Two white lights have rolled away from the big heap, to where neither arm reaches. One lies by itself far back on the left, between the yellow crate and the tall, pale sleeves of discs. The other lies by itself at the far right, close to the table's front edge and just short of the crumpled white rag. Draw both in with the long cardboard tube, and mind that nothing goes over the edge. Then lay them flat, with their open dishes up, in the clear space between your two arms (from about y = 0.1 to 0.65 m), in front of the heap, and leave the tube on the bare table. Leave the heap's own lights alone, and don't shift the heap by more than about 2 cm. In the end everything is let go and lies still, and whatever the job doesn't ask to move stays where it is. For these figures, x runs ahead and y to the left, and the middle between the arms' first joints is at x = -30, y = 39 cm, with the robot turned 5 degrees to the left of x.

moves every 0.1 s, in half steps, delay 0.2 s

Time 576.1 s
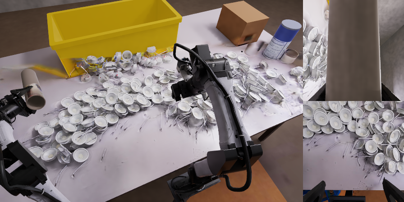C552 R533643371481589541593502538092 L369657383541517590482405526070

L419468505501482481490
L422470506502484484490
L444470502504488491490
L452470501504490495490
L457466500503492497490
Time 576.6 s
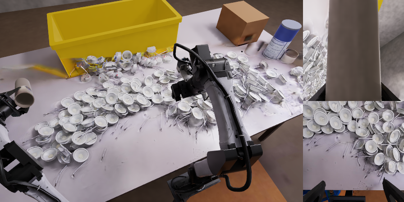C552 R533643371481589541593502538092 L354660386533514593462412527070

L457464500504494500490
L459468495504494501490
L464472494506494502490
L468470494505494504490
L472468495505496504490
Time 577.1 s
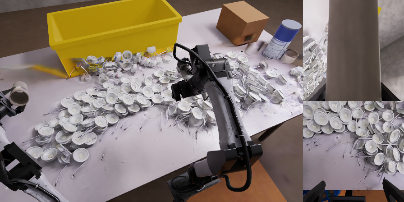C552 R533643371481589541593502538092 L348662388530514594454415527070

L472464495507496505490
L471464493506496507490
L475466492506496507490
L480466490508496507490
L485464490507498509490
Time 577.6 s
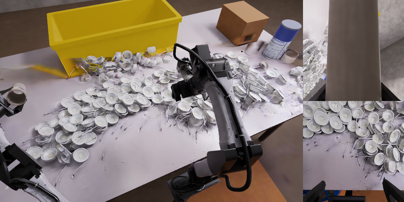C552 R533643371481589541593502538092 L344663388529514595451417527070

L489466489505498508490
L489468489505498508490
L489466489507498509490
L491466490507498509490
L494470493505500508490
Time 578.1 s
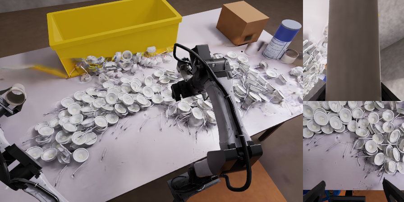C552 R533643371481589541593502538092 L343663388528514595450417526070

L501472496504500506490
L504478500504502506490
L504492500
L504492500
L504492500
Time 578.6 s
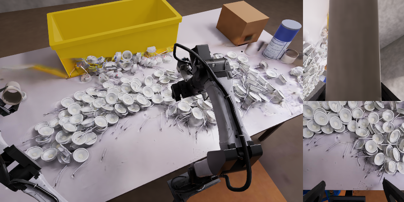C552 R533643371481589541593502538092 L341660387526513596452415524070

L504492500
L504492500
L504494500
L504494500
L504494500
L504494500
L503494499
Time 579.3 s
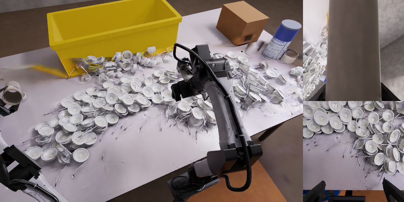C552 R533643371481589541593502538092 L342660387527512596453415524070

L502494501
L502496501
L502496501
L502496501
L502496501
L502496501
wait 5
R494500500503508510500 L496524505
R490500498503516520500 L491548507498498499490
R485498494504522529500 L489568506
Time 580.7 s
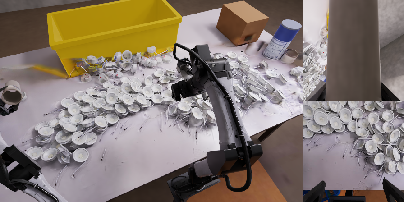C552 R533643371481589541593502537092 L342659387527512596454414524070

R480492490505524536500 L489590506494498493490
R480490490506526539500 L491598507492498493490
R478492489504528540500 L492602505493498491490
R478494489504528540500 L496604500491496490490
R478494489503528542500 L498606493490496487490
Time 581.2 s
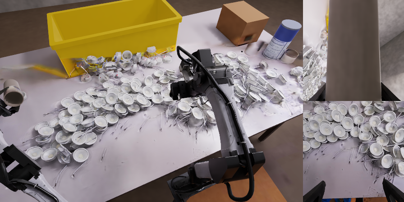C552 R530644372474585547595513527092 L341661388526510596457412521070

R481494488501528541500 L505594481490496487490
R481492488501528541500 L507564471492494493490
R480494490501528541500 L511532455496494494490
R481494488501528541500 L512518442495492492490
R481496488501526541500 L509522433493490491490
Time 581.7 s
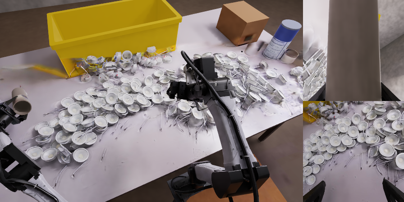C552 R527643372465574557593536511092 L344675385526512596456413523070

R481496488501526541500 L510522431493490491490
R479496488499526540500 L510526431493490491490
R477498487499524540500 L513532432493492491490
R478498489500526539500 L513532432493492491490
R480500490500526539500 L516532431494492489490
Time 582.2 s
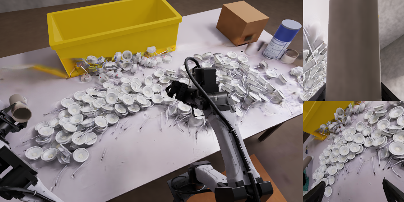C552 R524643371460562567583556497092 L348674373522512597455414522070

R486500492500528539500 L516534431494492489490
R490500494498530538500 L516534431494494489490
R490500494498530538500 L516534431494494489490
R491500496499532536500 L516536431494492489490
R493502497499532536500 L518538432492492486490
